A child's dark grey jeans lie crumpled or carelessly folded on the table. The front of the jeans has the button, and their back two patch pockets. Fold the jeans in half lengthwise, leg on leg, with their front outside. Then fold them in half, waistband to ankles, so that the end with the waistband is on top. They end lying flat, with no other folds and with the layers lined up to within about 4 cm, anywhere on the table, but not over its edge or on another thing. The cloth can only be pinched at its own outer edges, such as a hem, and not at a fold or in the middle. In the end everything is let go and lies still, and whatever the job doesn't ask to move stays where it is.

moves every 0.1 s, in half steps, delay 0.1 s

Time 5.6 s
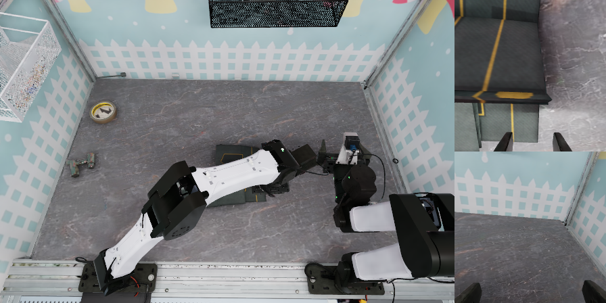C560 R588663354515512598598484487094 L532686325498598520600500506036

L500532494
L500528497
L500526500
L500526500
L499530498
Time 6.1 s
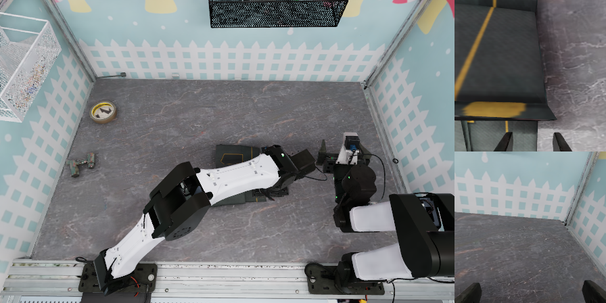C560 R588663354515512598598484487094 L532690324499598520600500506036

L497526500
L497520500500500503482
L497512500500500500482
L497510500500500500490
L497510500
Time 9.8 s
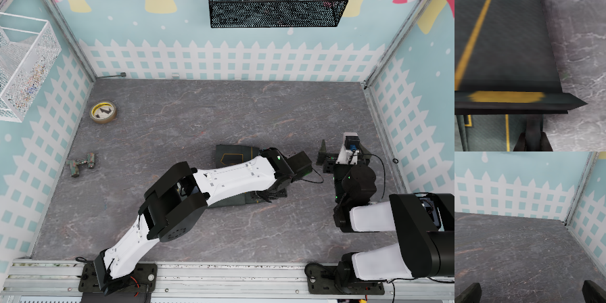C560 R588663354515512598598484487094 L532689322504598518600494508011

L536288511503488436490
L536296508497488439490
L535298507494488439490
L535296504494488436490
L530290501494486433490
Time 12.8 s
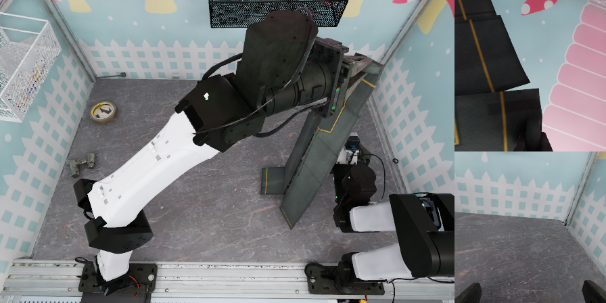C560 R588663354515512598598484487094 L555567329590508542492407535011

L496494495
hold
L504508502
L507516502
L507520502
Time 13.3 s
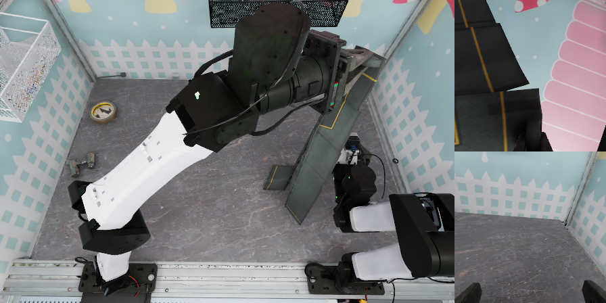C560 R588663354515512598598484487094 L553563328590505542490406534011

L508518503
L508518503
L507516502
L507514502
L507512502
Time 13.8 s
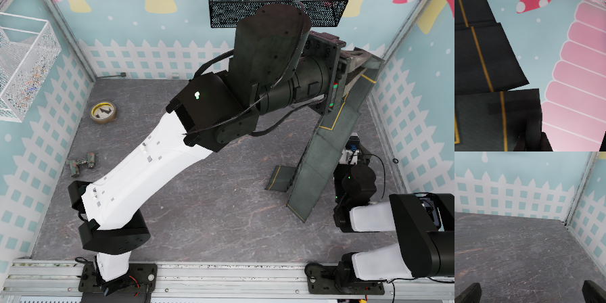C560 R588663354515512598598484487094 L553564328590507542491406534011

L507510502
L506508500
L504508502
L505508503
L504504502
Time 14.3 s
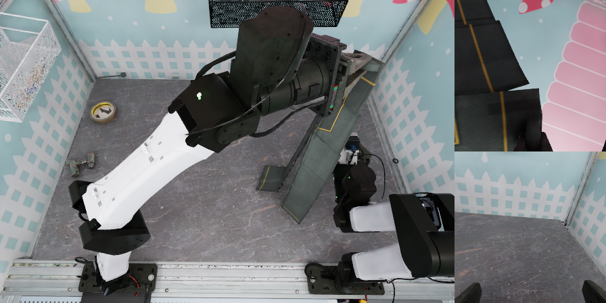C560 R588663354515512598598484487094 L554565328590508542492407535011

hold
hold
hold
hold
hold
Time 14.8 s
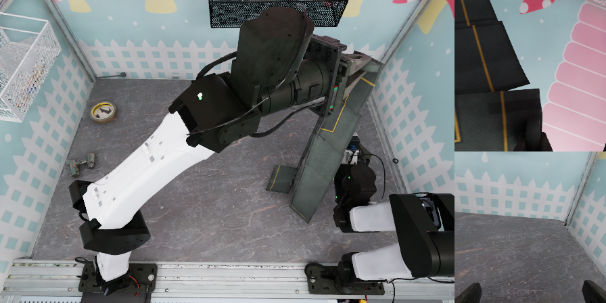C560 R588663354515512598598484487094 L554566329590508542492407535011

hold
L500494500
L497494500
L497494500
L496492498
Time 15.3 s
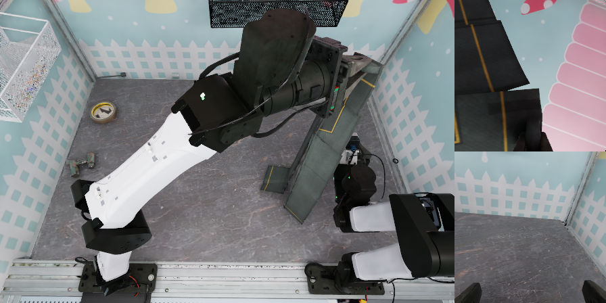C560 R588663354515512598598484487094 L555566329590509542493407535011

L496492498
L496492498
L496492498
L496492498
L496492498
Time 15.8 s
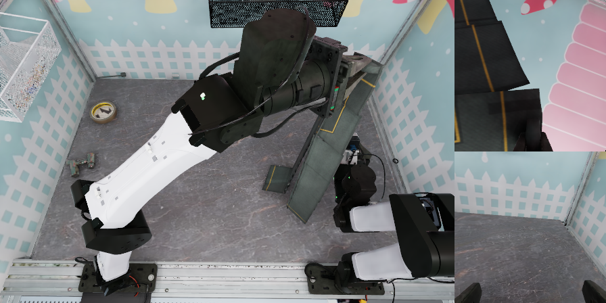C560 R588663354515512598598484487094 L555566329590509542493407535011

L496492498
L497492500
L496494498
L496494498
L499498498
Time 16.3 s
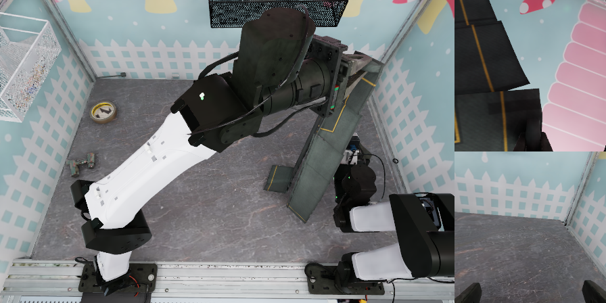C560 R588663354515512598598484487094 L554566329590508542492407535011

hold
hold
hold
hold
hold
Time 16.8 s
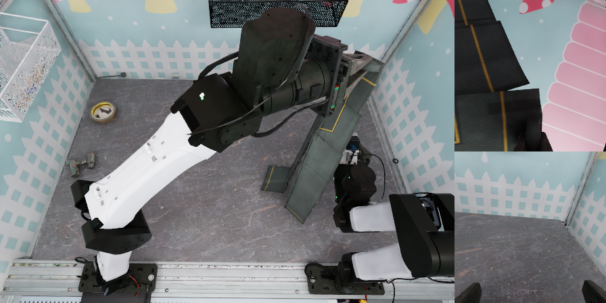C560 R588663354515512598598484487094 L554565329590508542492407535011

hold
hold
hold
hold
hold
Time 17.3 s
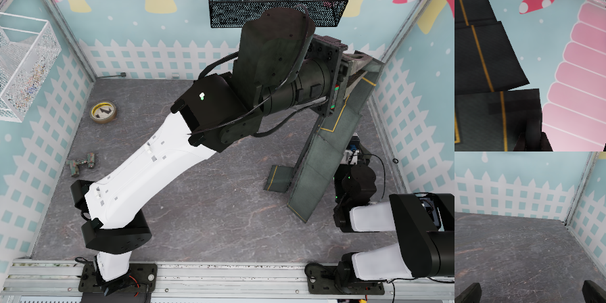C560 R588663354515512598598484487094 L554565329590508542492407535011

hold
hold
hold
hold
hold
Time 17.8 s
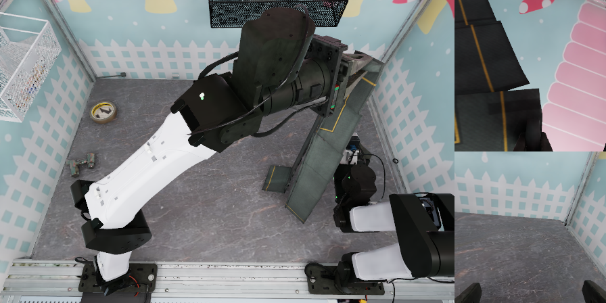C560 R588663354515512598598484487094 L554565329590508542492407535011

hold
hold
hold
hold
hold
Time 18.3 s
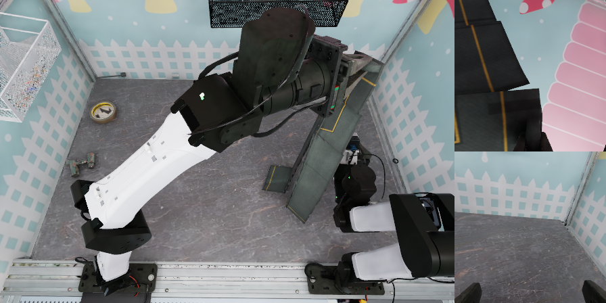C560 R588663354515512598598484487094 L554566329590508542492407535011

hold
hold
hold
hold
hold
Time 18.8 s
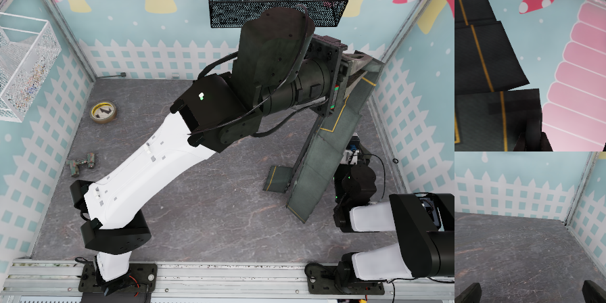C560 R588663354515512598598484487094 L554565329590508542492407535011

hold
hold
hold
hold
hold
hold
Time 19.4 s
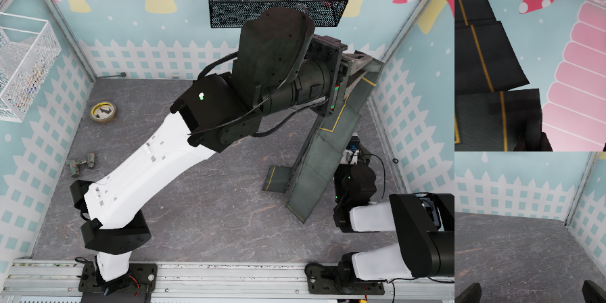C560 R588663354515512598598484487094 L554565329590508542492407535011

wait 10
L494530500500502506490
L490560498498504510490
L486566496498506510490
L486550499501506504490
L487544498504508502490
L487544501504508502490
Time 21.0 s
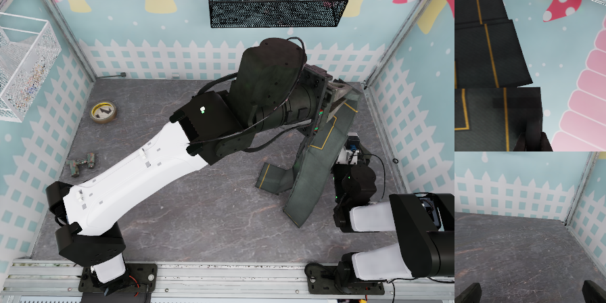C560 R588663354515512598598484487094 L552581327589520540503408539011

L487554503502508506490
L490558504502510506490
L491556502502510506490
L490560501501510507490
L490562501501510507490
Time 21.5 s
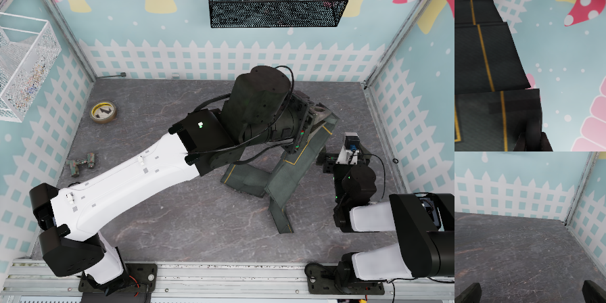C560 R588663354515512598598484487094 L549596326589528537513409540011

L489556502500508506490
L486558502502508506490
L484558500507510508490
L484552500507510508490
L479552500509510508490
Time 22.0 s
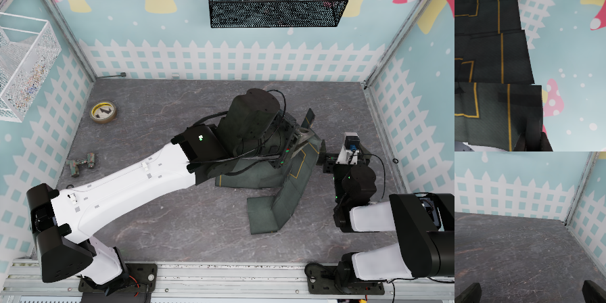C560 R588663354515512598598484487094 L545613325587538533523412541011

L472556498511512509490
L469554498511510509490
L462550496512512508490
L455548494511516506490
L451548493511516506490
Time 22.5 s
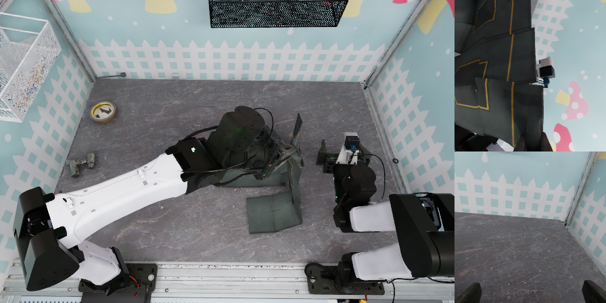C560 R588663354515512598598484487094 L538626323584545530534413536011

L448548492511518506490
L448548490511518506490
L447550488511518506490
L447552488512518508490
L446552487512518508490
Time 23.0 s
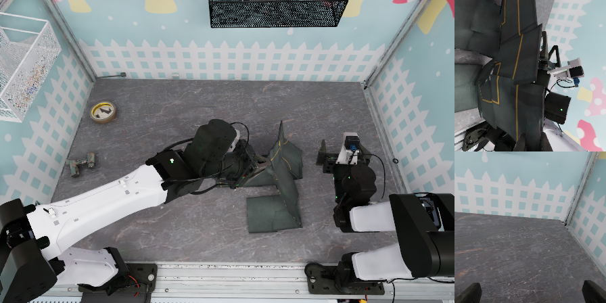C560 R588663354515512598598484487094 L525638320583550525543414528011

L447552488512518508490
L446554487512518508490
L446556487512520508490
L446556487512520508490
L446556487512518508490
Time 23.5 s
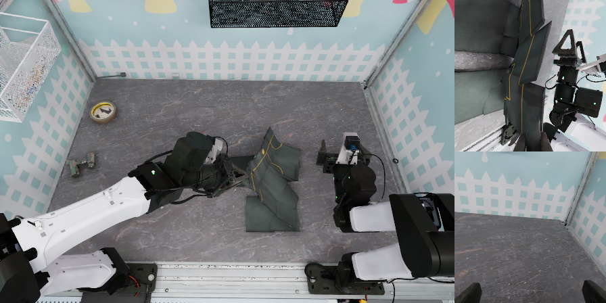C560 R588663354515512598598484487094 L513650317581554522551416519011

L444556485512518508490
L446556484511518509490
L444556485511518509490
L443560483511518509490
L442562482511518509490
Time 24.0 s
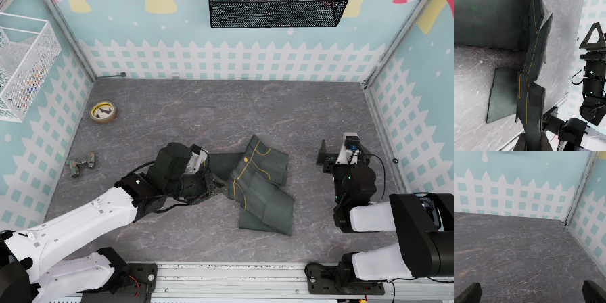C560 R588663354515512598598484487094 L500661314579559520558419509011

L442562479508518509490
L445560479508520509490
L447556480507518508490
L463544482502516506490
L469538482498514504490
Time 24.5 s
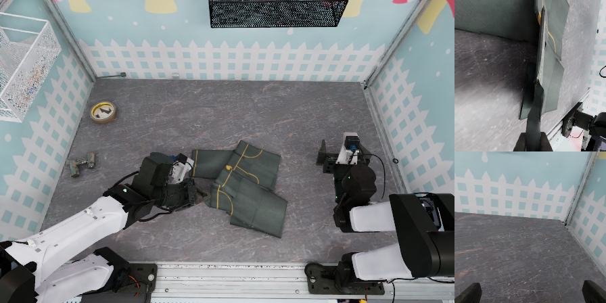C560 R588663354515512598598484487094 L488673312575563519564423500011

L473532481497514503490
L470536481495512504490
L473538478493510504490
L479532479490510504490
L483530480490508504490
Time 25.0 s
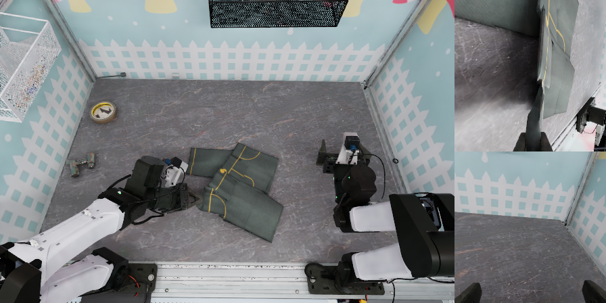C560 R588663354515512598598484487094 L483677311575564518566425493011

L484528482489506502490
L484530479489506502490
L483530480487506503490
L484528479486506502490
L489524481487504501490
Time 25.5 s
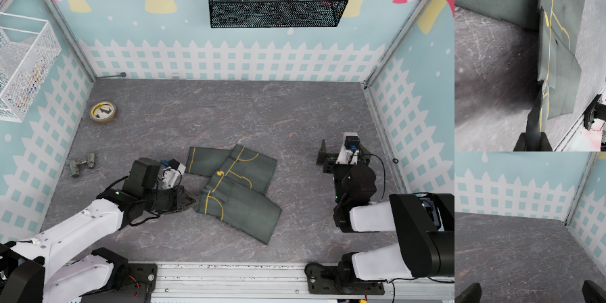C560 R588663354515512598598484487094 L480680311574566517567427491011

L493520483486504499490
L495516483486502499490
L498514486486502499490
L498512486486502499490
L498512486486502499490
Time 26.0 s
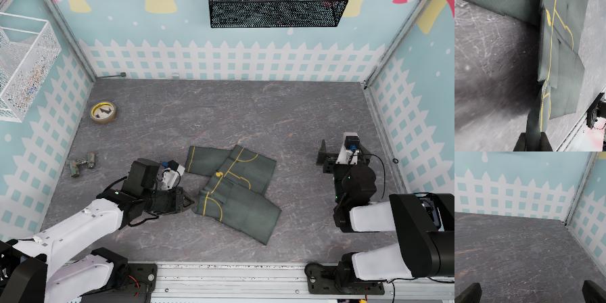C560 R588663354515512598598484487094 L479681310574566515568427491011

L498510489489500499490
L499504493493500498490
hold
hold
hold
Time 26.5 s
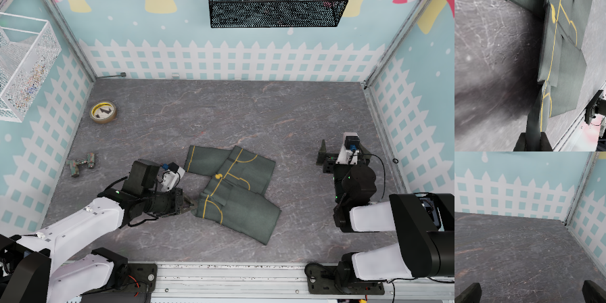C560 R588663354515512598598484487094 L479682308574566512567426494011

hold
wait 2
R457502482481506506492 L500502500500500500514
R417502463461510510492
R386500449447514515487 L500500500500500500515
R400520441431526515491
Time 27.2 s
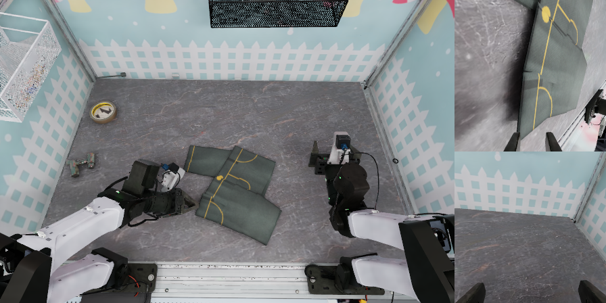C560 R576658352510517598599487492084 L479683308574566511567426494025

R418564431414534511486 L482476497501500502506
R423586416405536506490 L465452493
R418572407406534505487 L439436506504498507500
R418554404412534506491 L428428518508498515500
R421542401417534506487 L411448532505496530500
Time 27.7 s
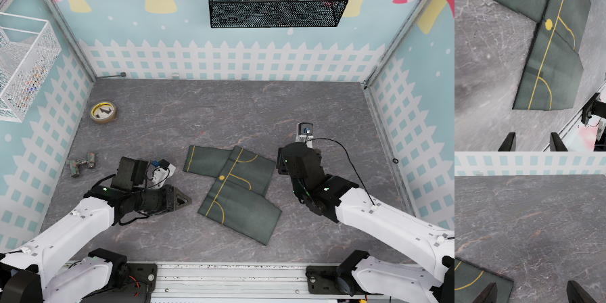C560 R548659344509556582600497491063 L472676311572567516569427497031

R427538399420532506491 L403468538503496540500
R429536398422528508486 L392480547502494548500
R422530398423524509490 L385488553502492554500
R414522399423520512487 L382486556505492557500
R407518400424518513491 L380484560503492558500
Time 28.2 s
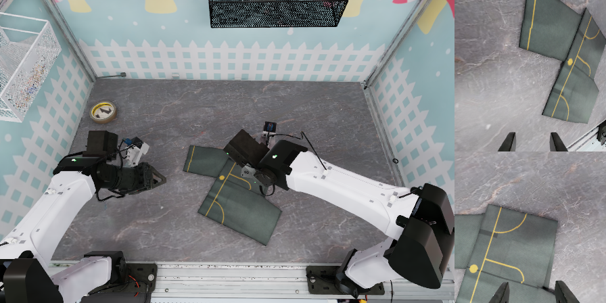C560 R523662332509586550598501481041 L453669323555580525582443502031

R449514420441514506495 L377482563503492558500
R487512440460510497500 L375482567503490558500
R521510455476508491500 L372480567502490560500
R522506470486506491500 L372478570502488560500
R515502481491504492500 L371474571500488561500
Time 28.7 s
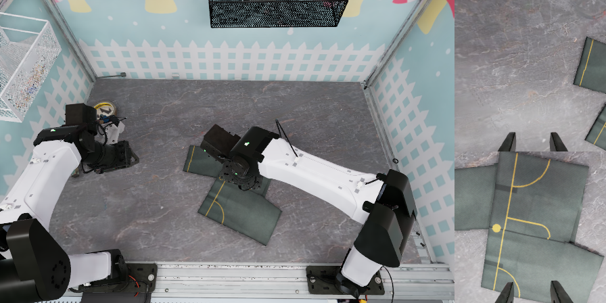C560 R512664324503597526597503475035 L431665338525592531595471508031

R515502484492502491500 L371474571500488561500
R512500489493500492500 L406480545501492547500
R508500493 L441486520499496533500
R505502496 L469490504499500520500
L480488504501500513500
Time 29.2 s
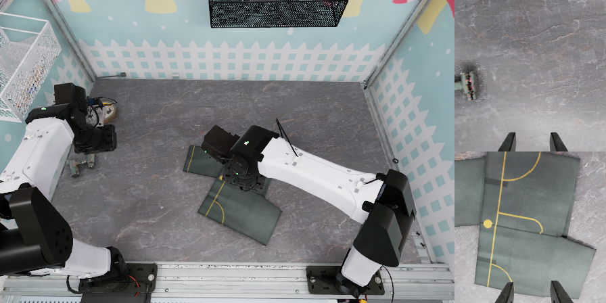C560 R514663322507597522596499474035 L415663348501595532599495514031

L483488505501500510500
L486488505501500510500
L488490505501500507500
L494494502
hold
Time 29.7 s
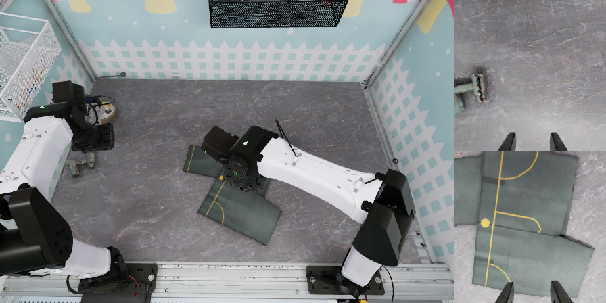C560 R514664321507597522596498474035 L413662348497594533599499514031

hold
hold
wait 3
R477520510495506504500
R456540517488512505500
R446552521484514506500
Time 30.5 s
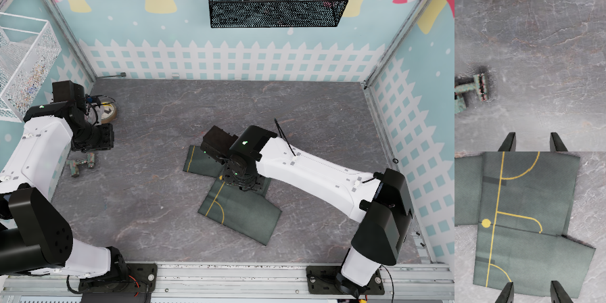C560 R512666322507598520596498473035 L413662348496595532599500514031

R443560520483518507500
R446554518482520510500
R448546519484520512500
R465530515487516509500
R474526512488514508500
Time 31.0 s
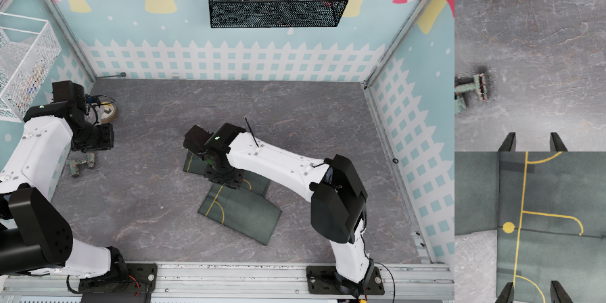C560 R501677326505599510594498466035 L413662348496595532599500514031

R480522510490514506500
R480524510488512505500
R484524509490512504500
R490522506489510502500
R494516505490510501500
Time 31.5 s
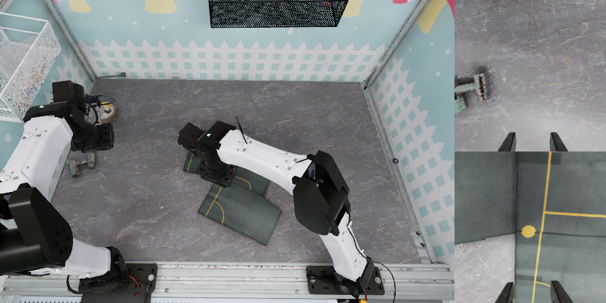C560 R495681328502600505592500461035 L413662348496595532599500514031

R495514504491508502500
R498514504492508499500
R500516503492508499500
R498514504492508499500
R506512500493506498500
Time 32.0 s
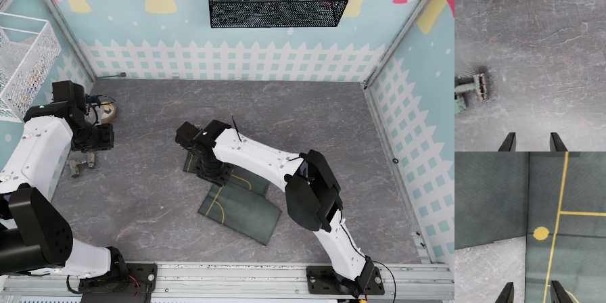C560 R492683329500600502591501458035 L413662348496595532599500514031

R510508499495506497500
R513504499496506498500
R513504499496506498500
R513504499496504498500
R513504499496504498500
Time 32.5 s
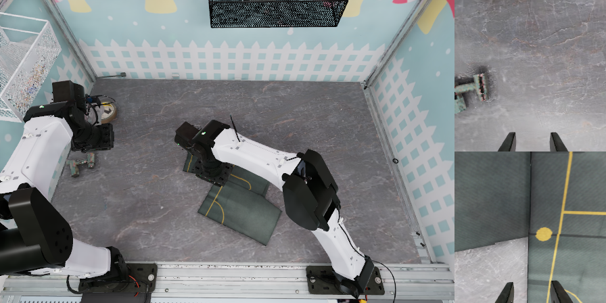C560 R491684329500600501590501457035 L413662348496595532599500514031

R513504499
R510504496
R506504495
R503500495
hold
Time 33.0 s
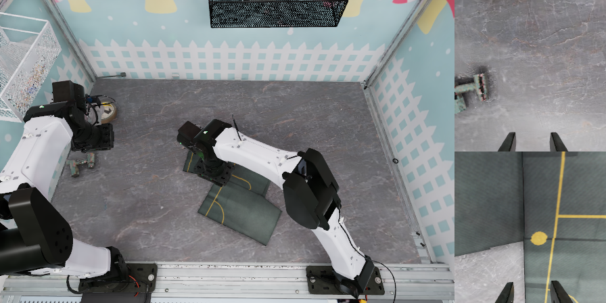C560 R493685329500600500590500455035 L413662348496595532599500514031

hold
hold
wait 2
R496510498
R493520498
R490526498500498500500
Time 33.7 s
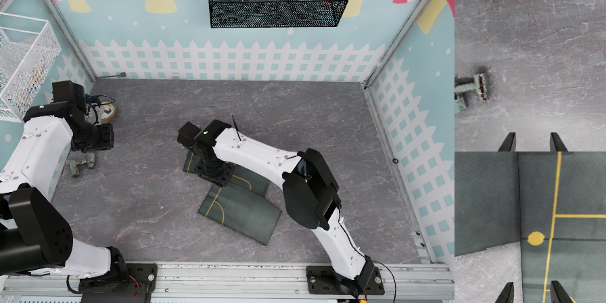C560 R494686328502600499589498455035 L413662348496595532599500514031

R486526502
R484526503
R487532501
R489536499
R490538498
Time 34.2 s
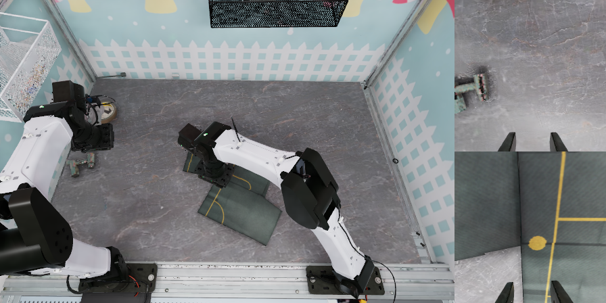C560 R493688329501600499589499455035 L413662348496595532599500514031

R489536499
R489530499
R489524499500498500483
R489520499500498500483
R490518498500498500492
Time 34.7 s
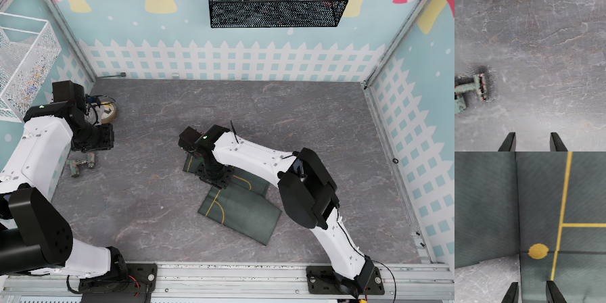C560 R493690329501600499589499455023 L413662348496595532599500514031

R492518499
R490518498
R492516499
R494510500500498500494
R498502501500500500494
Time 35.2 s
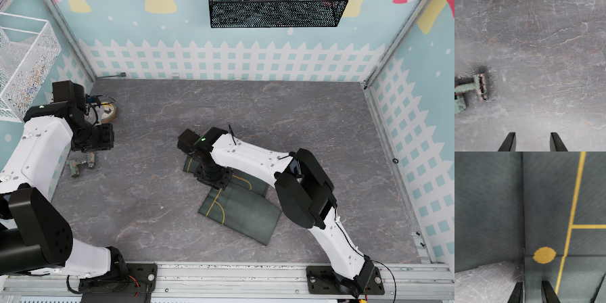C560 R492692328501600499590498456018 L413662348496595532599500514031

hold
hold
hold
hold
R498502501500500500487
R498502501500500500487
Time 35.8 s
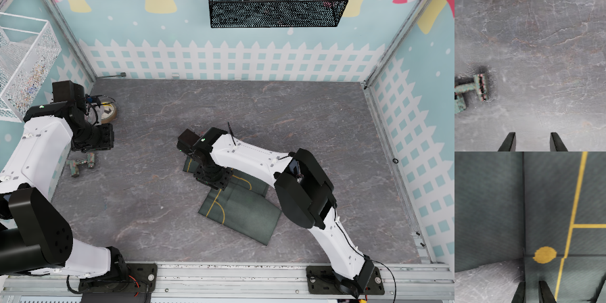C560 R492692328501600499590499456011 L413662348496595532599500514031

R501502502500500500490
R501502502500500500490
R500502500500500500490
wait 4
R496454501506496513490
R489408502511494525490
R483364502516492536490
R473324508522490547490
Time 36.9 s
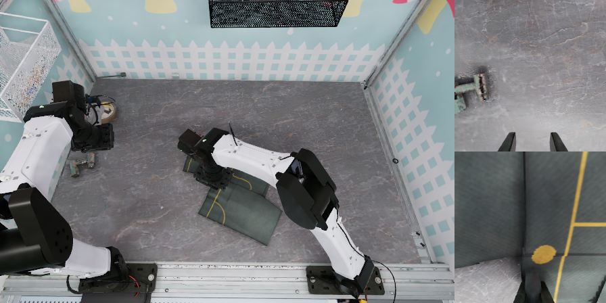C560 R492691328498600499590502457011 L413662348496595532599500514031

R467304511532488552490
R470306511535486552490
R474318507537486548490
R473324508540484545490
R473324508541482544490
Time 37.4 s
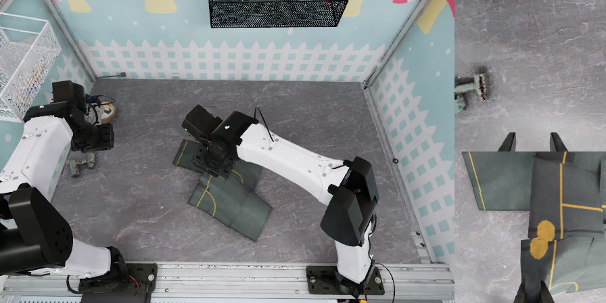C560 R487658329469594516587534466011 L413662348496595532599500514031

R470318508542482545490
R466306506544480550490
R461292507546478553490
R460282506549478558490
R460278503550478560490
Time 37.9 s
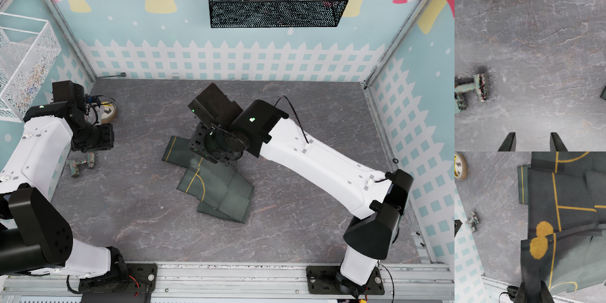C560 R482637331451583527581555480011 L413662348496595532599500514031

R462280499550478563490
R462276499551476564490
R462272496551474564490
R465264496552474566490
R469258495552474569490
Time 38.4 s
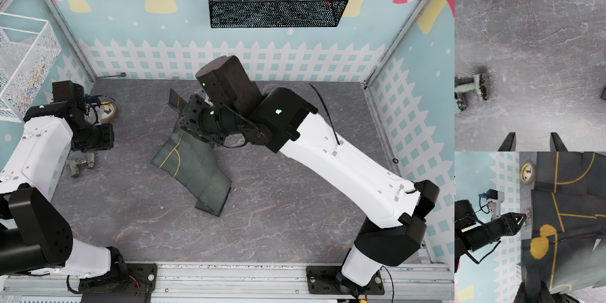C560 R474611333427559535564577502011 L413662348496595532599500514031

R471264494551472567490
R472276495544472568490
R470286497537472566490
R482340492528478550490
R495386486520486535490
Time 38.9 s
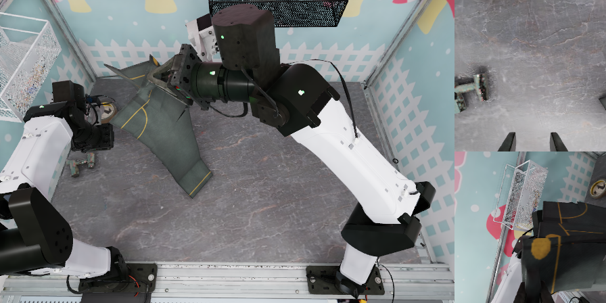C560 R465576335407521530530591527011 L413662348496595532599500514031

R510422481514492522490
R514428482514494519490
R515428484514496519490
R517432485514498519490
R516436488513498518490
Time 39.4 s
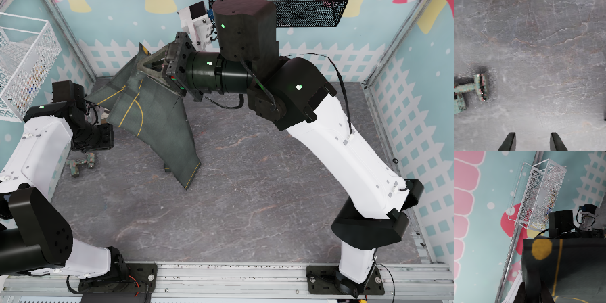C560 R464574334406519527526592529011 L413662348496595532599500514031

R516442488513500515490
R519454489509500511490
R516462488507500508490
R512474492504500505490
R505490496
